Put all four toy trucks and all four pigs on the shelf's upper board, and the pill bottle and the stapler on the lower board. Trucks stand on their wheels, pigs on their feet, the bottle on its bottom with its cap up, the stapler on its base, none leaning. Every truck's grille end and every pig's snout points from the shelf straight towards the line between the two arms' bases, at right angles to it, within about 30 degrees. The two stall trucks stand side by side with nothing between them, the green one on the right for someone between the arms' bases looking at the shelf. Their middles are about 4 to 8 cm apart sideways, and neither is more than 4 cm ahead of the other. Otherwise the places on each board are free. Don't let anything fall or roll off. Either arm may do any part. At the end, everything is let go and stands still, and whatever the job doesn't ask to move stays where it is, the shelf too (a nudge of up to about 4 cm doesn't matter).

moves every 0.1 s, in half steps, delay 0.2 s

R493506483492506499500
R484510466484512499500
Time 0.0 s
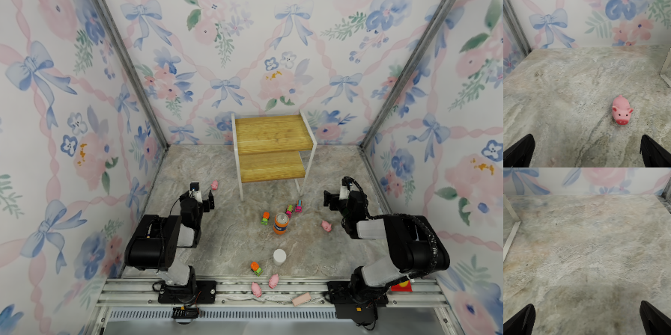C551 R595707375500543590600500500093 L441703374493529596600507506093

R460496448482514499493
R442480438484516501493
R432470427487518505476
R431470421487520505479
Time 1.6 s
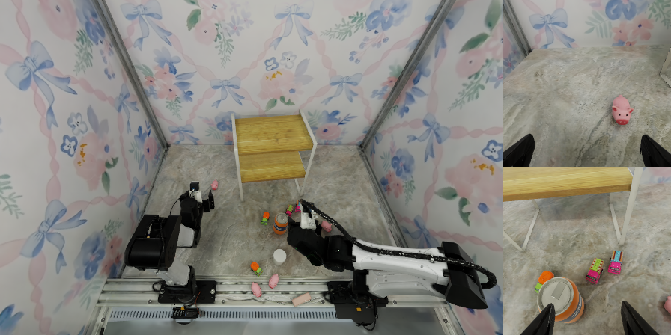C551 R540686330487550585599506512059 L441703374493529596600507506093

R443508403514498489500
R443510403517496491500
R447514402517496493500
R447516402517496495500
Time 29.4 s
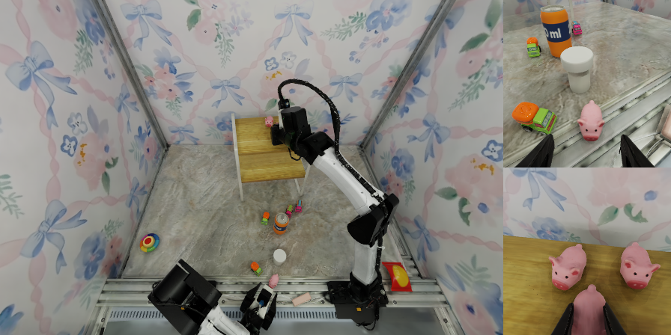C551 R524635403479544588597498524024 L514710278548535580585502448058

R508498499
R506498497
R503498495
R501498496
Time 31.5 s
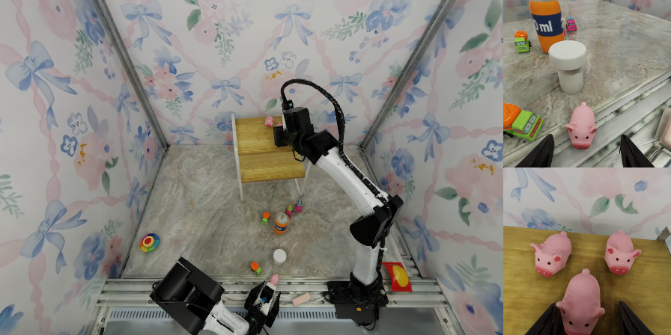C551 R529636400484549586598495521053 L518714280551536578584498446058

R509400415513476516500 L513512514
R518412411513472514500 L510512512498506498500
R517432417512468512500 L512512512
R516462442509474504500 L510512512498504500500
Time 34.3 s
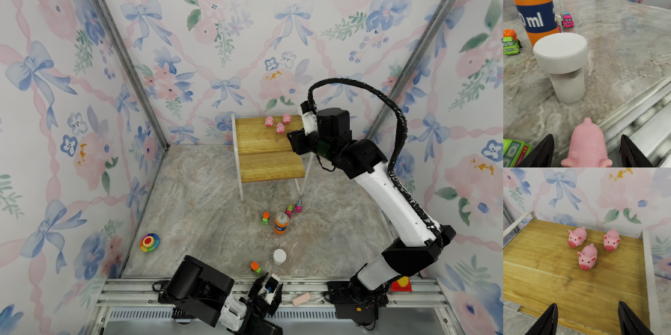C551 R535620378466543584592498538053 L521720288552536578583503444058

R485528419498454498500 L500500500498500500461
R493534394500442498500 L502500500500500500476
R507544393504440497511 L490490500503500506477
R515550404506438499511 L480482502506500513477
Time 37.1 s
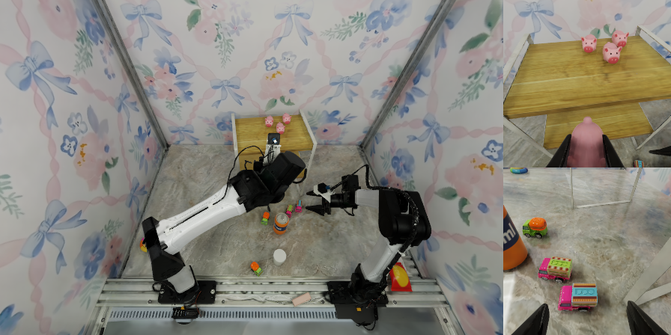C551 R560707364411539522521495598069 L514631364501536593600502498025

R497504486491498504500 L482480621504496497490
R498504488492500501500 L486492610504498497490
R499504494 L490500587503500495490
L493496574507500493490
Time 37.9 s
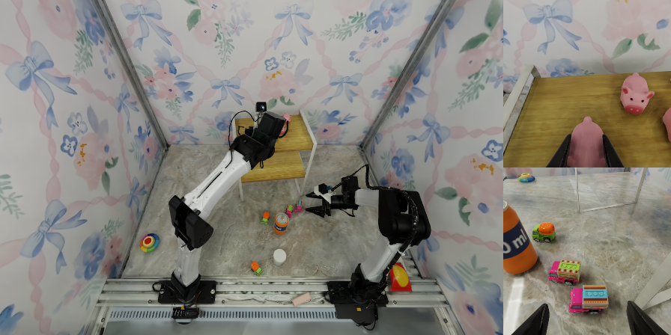C551 R560707361409537519520500598069 L504634398489540591599506509025

L505488528513502492490
L510498523511502492490
L509500517507502495490
L509500515507500495490
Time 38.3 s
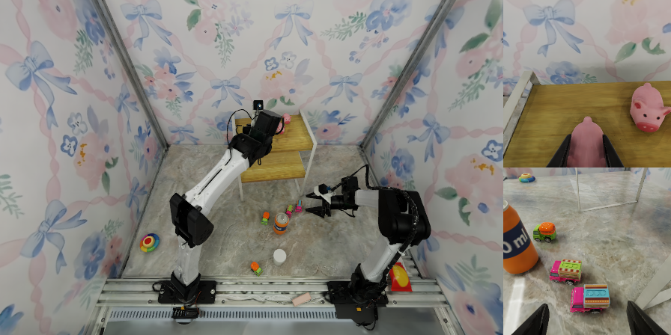C551 R559707361409537519520501598069 L502636403489539591599505510025

L506500511506500497490
L508500509
L505500507
L505500507
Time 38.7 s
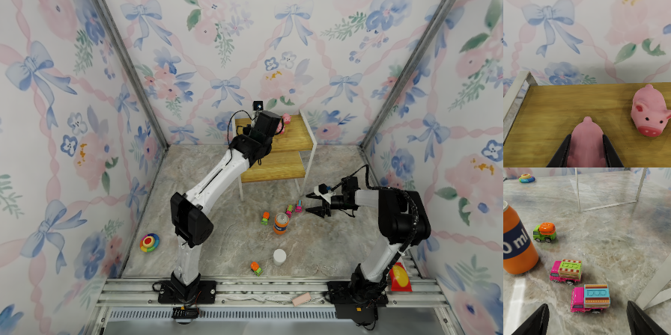C551 R559707361409537519521501598069 L502636404489538592599504510025

L505500507
L505500505
L505500505
L505500505
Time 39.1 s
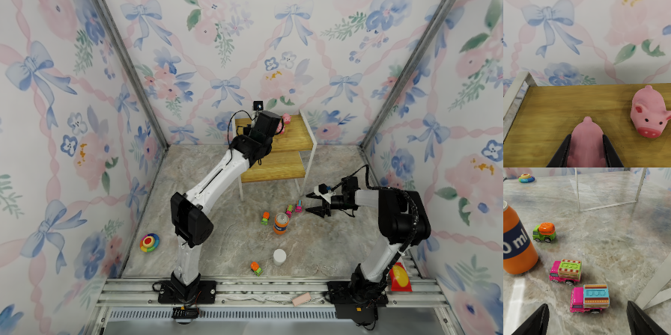C551 R560707361409537519521501598069 L502636404489537592599503510025

L503500504
hold
hold
hold
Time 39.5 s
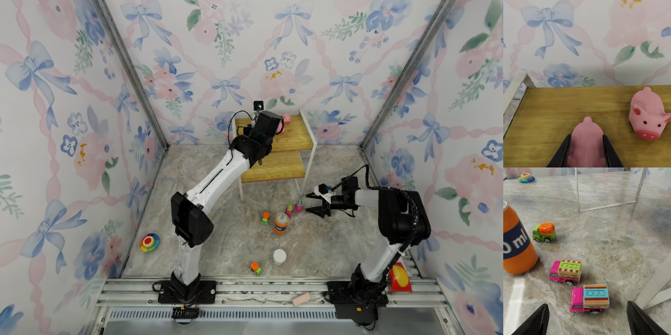C551 R560707361409537519521501598069 L503636405490536593599503510025

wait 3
R496510509508500499500 L500500500500500500527
R489520520514502497500 L500500500500500500527
R483530519512502498500 L498496490498500502522
R479534518506502499500 L492488479497498505500
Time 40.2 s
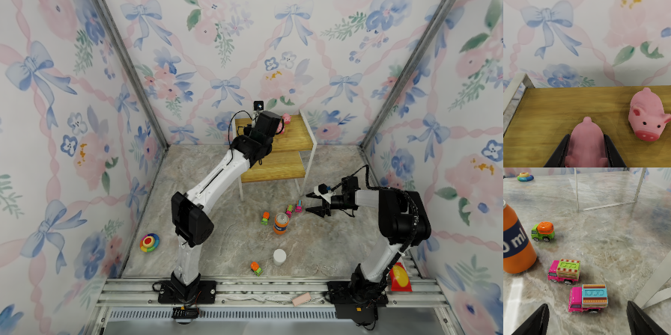C551 R560707362409537519521500598069 L503636405490536593599503510028

R476538515 L491476465497498505500
R477542510 L492464455
R477540508496502501500 L493442442
R479538506 L501424431502500500500
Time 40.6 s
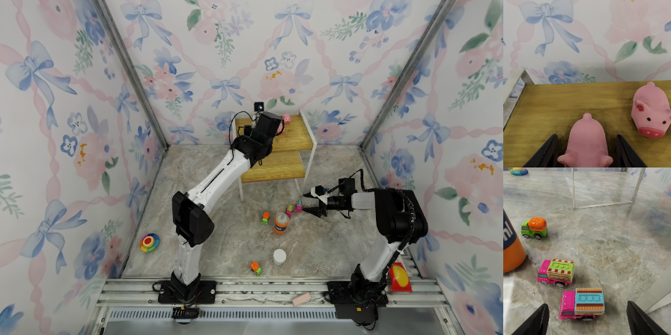C551 R557711363410537522522494597069 L503638404488538592599505510051

R481534506494500501500 L517404416507510493500
R483532505 L530394407512518488500
R486530501492500501500 L520406401512522486500
R487526496490500502500 L511412396511524484500
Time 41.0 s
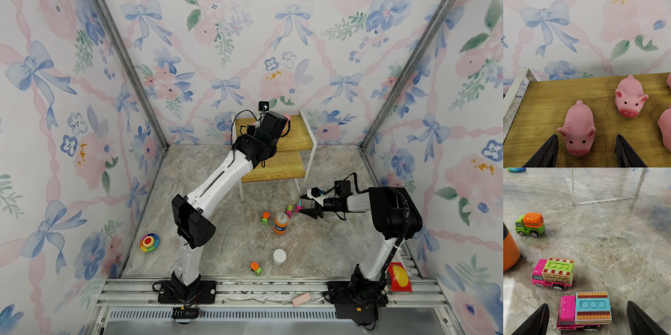C551 R554715364410537522522496597069 L507633397491539592599507507051

R491522496492500501500 L495432407508520488500
R493520495494500501500 L492446422506518491500
R493518497 L495458450507512493500
R493518497 L498466468505508493500
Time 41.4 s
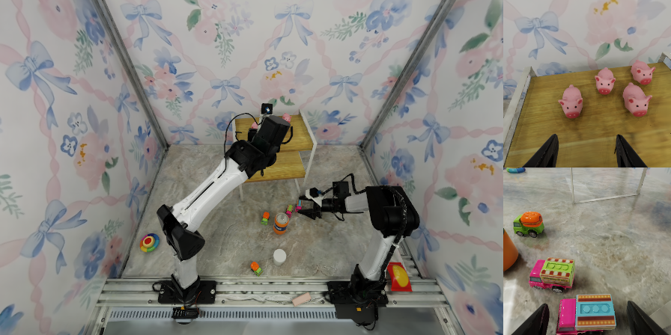C551 R553716364410537522523498597069 L509626384501538593600504497051

R493518497 L500466480505506493500
R493518497 L501466482507506493500
R495516497 L501466482507506493500
R498508498 L501466482507504493500
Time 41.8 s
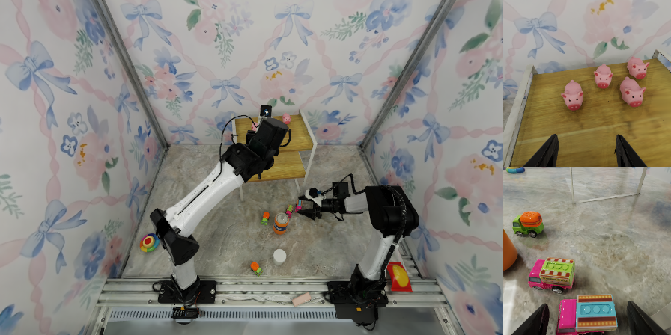C551 R553717364410537522523499597069 L509625381503538593600505495051

L499466482507504493500
L495470487505502493500
L495480493503502495500
L498492498
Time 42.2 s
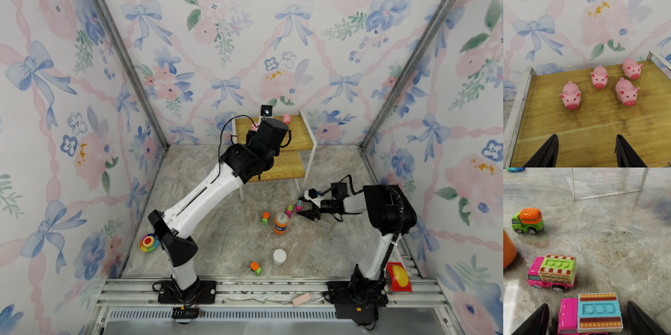C551 R552719363410537521523500597069 L509623380505536593600503493051

hold
hold
hold
hold
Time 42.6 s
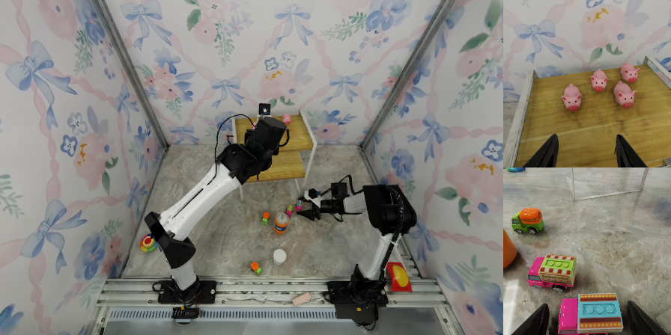C551 R552719363410537521522500597069 L509621379507535593600502492051

R500500500500500500460 L508502490504502497500
R500500500500498500460 L517502481507504495500
R500500500500500500460 L526520454507510493500
R500500500500500500460 L533530435507514493500
R504488491492498501460 L535544416509518492500
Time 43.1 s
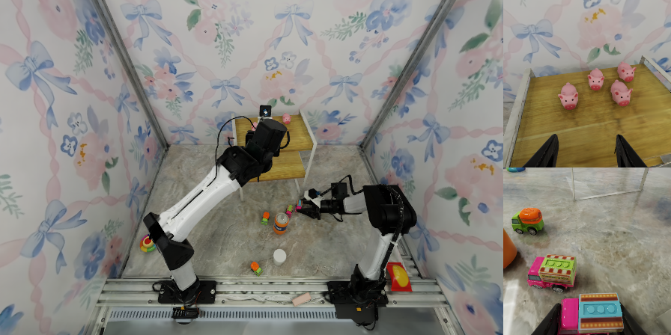C551 R552719363410537521523500597046 L510622377509534593600501490051

R507474480486498501460 L538548410510518490500
R514440465484500503490 L537562404510520490500
R520408454488502502490 L539566403510520488500
R513374451 L537574402510522488500
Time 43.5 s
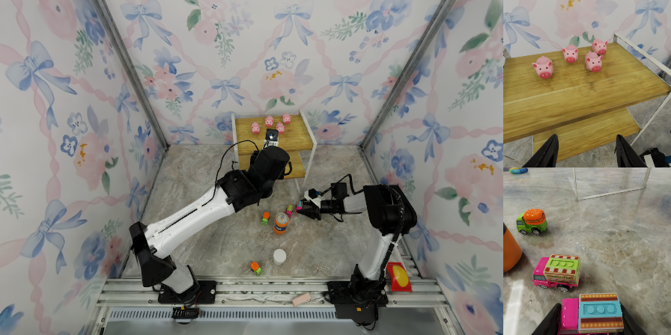C551 R552718361409538518522505597046 L517631362522533592597499477051

R506364444500502500490 L535574402510522486500
R484364458498500498490 L532576400512524486500
R469368473495498495490 L531574401512524486500
R452370493493498495490 L528574399511524484500
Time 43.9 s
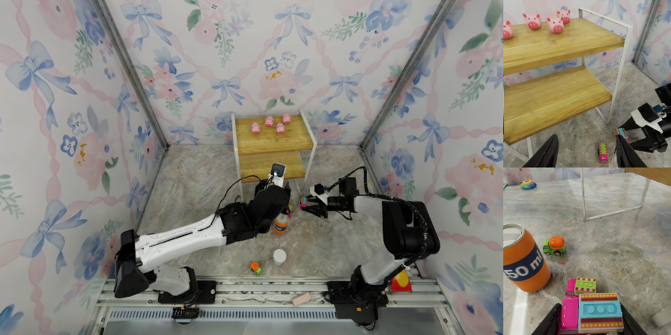C551 R554699356410538520523503597046 L523646343538530587592498461051

R446362506497498494490 L528574399509526484500
R448360504497502494490 L524574398509526484500
R447356500497504494490 L520574397509528484500
R449356497497506494490 L517574393507528482500
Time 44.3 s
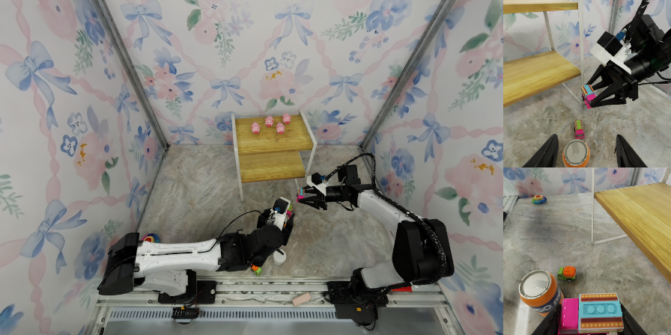C551 R545679355410540517519501598046 L529661324555525580583496444051

R448354495497508494490 L515572394507530482500
R449354497499510496490 L511570392505530483500
R447356500500510498490 L510578390504532487500
R443366512500512498490 L504580389502534489500
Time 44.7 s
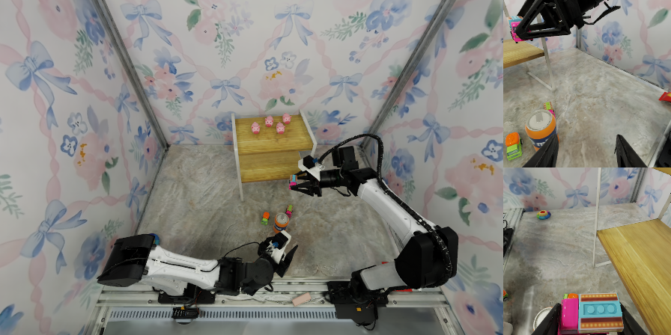C551 R535657356411542516517499598046 L532675305571520567569494428051

R442378527498514498490 L500578392502534489500
R439400544498516500490 L497578397503534493500
R441412554498518500490 L496578399501534496500
R440434570498520502490 L492570414502530500500
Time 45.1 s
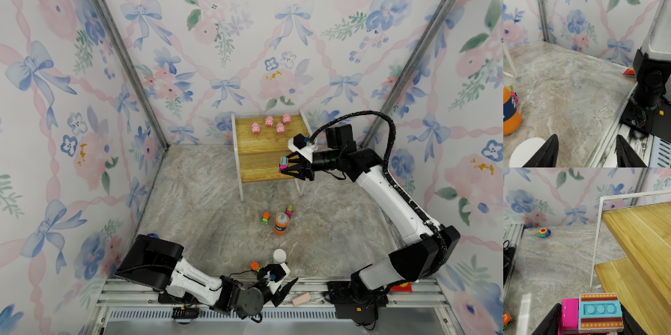C551 R523636358411541519519496598046 L532690285584519550552495415051

R436446581499520504490 L491566427502528502500
R438468585499518506490 L491562449505520505500
R442478584501516508490 L488564466506514511500
R452486570503514508490 L489544482506508509500
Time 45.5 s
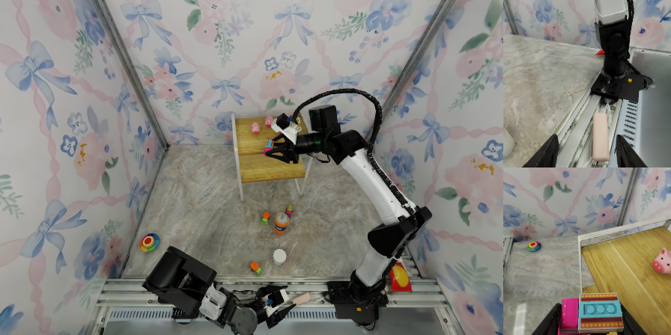C551 R511628369412541523524497597046 L532703271591520536537498407051

R458484561506512509490 L491526494503504506500
R467482543510510508490 L490518500
R472478536512508510490 L490520502503502506500
R478474526514506512490 L488522502503502508500
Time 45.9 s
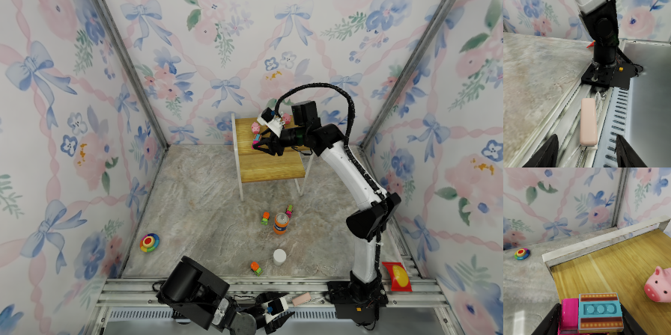C551 R502633380413542526529502596046 L532707267592521532533500406051

R480472524514504512490 L488524502504502509500
R485478519514504510490 L490522502503502508500
R486486515512504508490 L494516501503500506500
R490490512509502506490 L496510501
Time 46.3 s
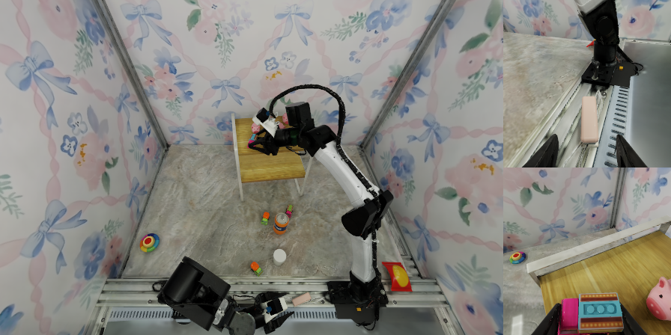C551 R499635383413541527530502595046 L531708267592522532533501405051

R495498505505502503490
hold
hold
hold
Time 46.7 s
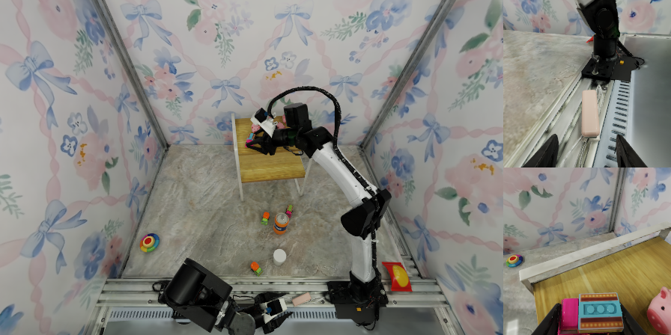C551 R497635384412538528530500595046 L530710267592523532532502405051

R504498499
R504498499
R504498499
R504498499
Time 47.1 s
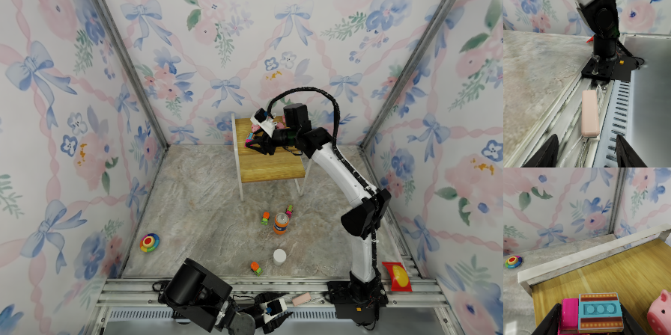C551 R496635384412537528530499595046 L530710267592523532532502405051

R504498499
R504498499
R504498499
R504498499
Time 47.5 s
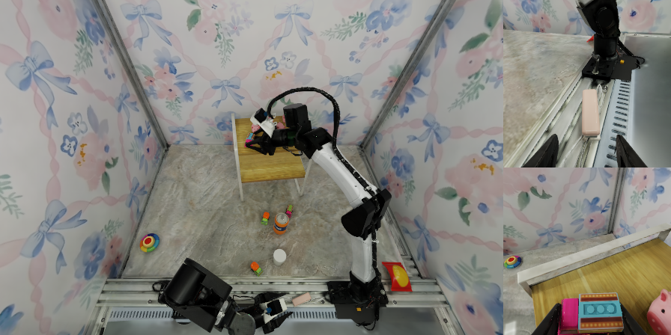C551 R496635384412538529531499595046 L530710267592524532532503405051

R504498499
R504498497
R502498500500500500524 L518504499497502496500
R502498500500500500524 L534510498495504495500
R509496492496500499522 L547518500495502495500
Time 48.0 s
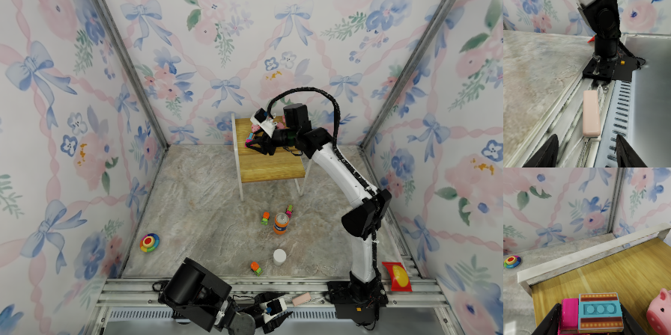C551 R497635384412538529531499595047 L530710267592523532533503406051

R516480487498496502500 L551524503
R527470483496496501500 L547522503497502496500
R536458477496496501500 L543520504
R547438469498494502500 L540516505
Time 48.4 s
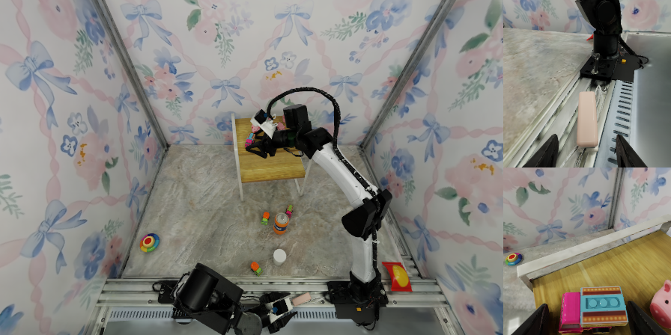C551 R498636383413541528531501595069 L535714268591524533533502406051

R554420462501494506500 L536516506499502496500
R573404456508492509500 L528516507
R593396450514490512500 L521512506500500498500
R600404457519490513500 L515508505
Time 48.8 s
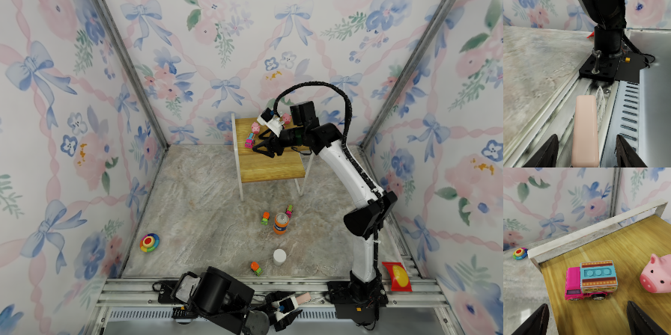C551 R505634381415546526533508594069 L540717269591524534534503406051

R595418466519492513500 L513502504
R571448479516492509500 L511504502
R553468492516494507500 L509506502
R526480497513492506500 L509506502
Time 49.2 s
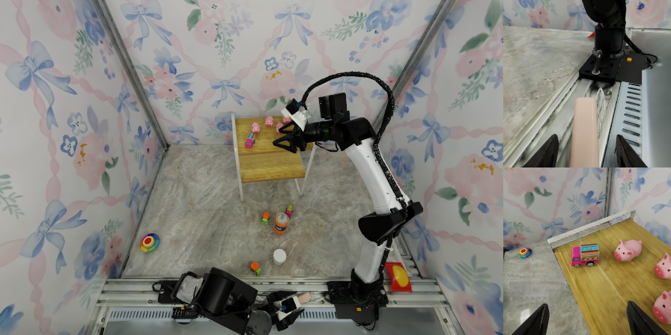C551 R522622376415542530536505593069 L541717270591524534535503406051

R509480494513490506500 L509506502
R499470492516490507500 L508504501
R497470492514490508500 L506498499
R495468493514490508500 L504496497
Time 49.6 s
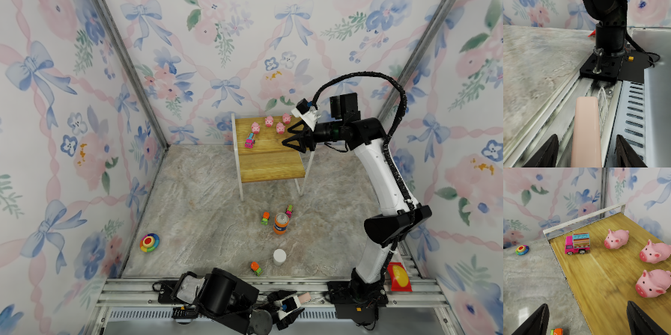C551 R528623377415543531537505593069 L542718270591524534535503406051

R494466491514490508500
R495468493514492508500
R497472496511496506500
R498476500511498504500
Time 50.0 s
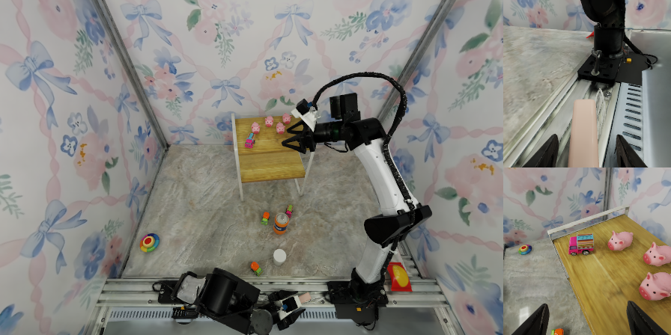C551 R527623376414542529534504594069 L542718270591523533534502406051

R500482502509500502500
R500488502
R500496502
hold
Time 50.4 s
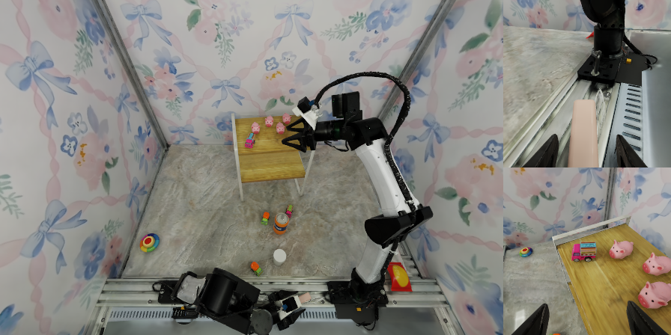C551 R527620376412538529532500595069 L542718270591523533534502406051

hold
R502504502
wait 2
R500504502
R500506502
R500506502
R500506502
R505504493502502498500 L498502502500500500460
R507504484506504497500 L497502507500500500460
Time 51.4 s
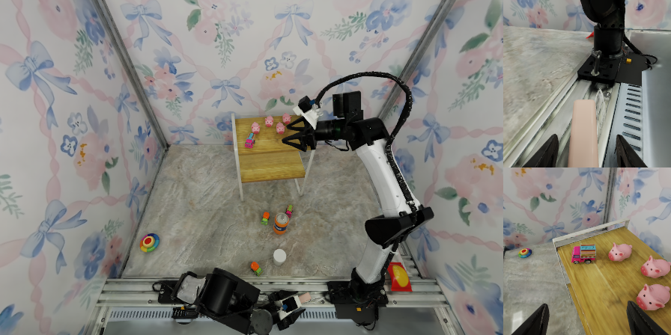C551 R527619375412537530532499595069 L542718270591523533534502406051

R513506461508502497500 L497502505500500500469
R516508444511500496500 L496502503500502502480
R520520433512498498500 L487498505503500508480
R520532431512494500500 L475494507506496513480
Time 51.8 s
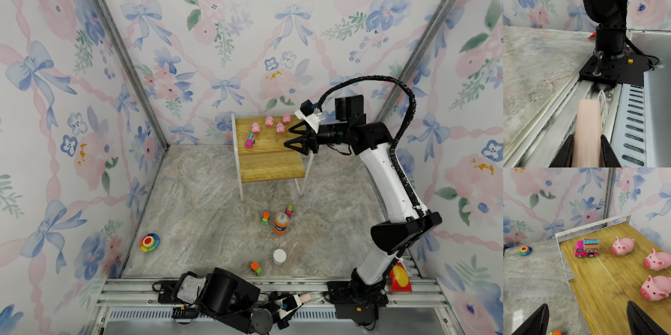C551 R529620371413539531533499594069 L543718271591523534534502406022

R518554444510494500500 L467468530509486515490
R517568458508492501500 L463444552510476512490
R518588476509492502500 L467420585509462504490
R520600488507492505500 L466414612509450502490
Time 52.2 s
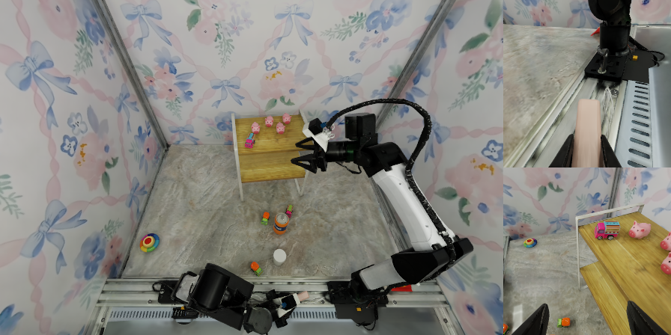C551 R533626358413539532533495594069 L540715273589526536536505407022

R523612502507494507500 L463424631507444503490
R522616508510494508500 L461426631507444503490
R523620514512494508500 L462424627504444501490
R523620516514494508500 L462420625504446499490
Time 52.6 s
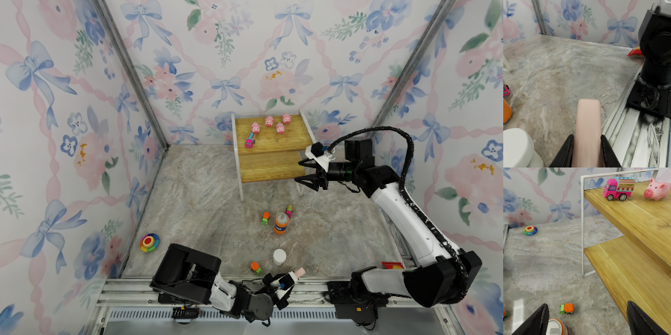C551 R538645355413539531533496594069 L537700289579522557557507418022

R523618516514496508500 L458422626502446500490
R523618516516496507500 L455424628500446500490
R523622516514498508500 L450430627498446500490
R524628518511500506500 L446432626498446498490
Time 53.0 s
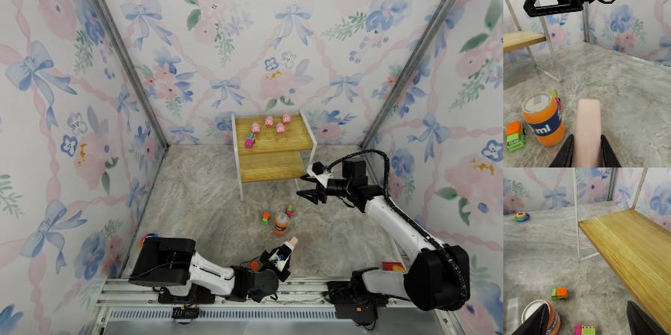C551 R544668356413537533535496594069 L532688310561520577578507437022

R517628513509500504500 L442438625498448500490
R510622508507500503500 L438440625496448499490
R500600502504498501500 L436440626496448499490
R495586497502498502500 L435440624497450496490
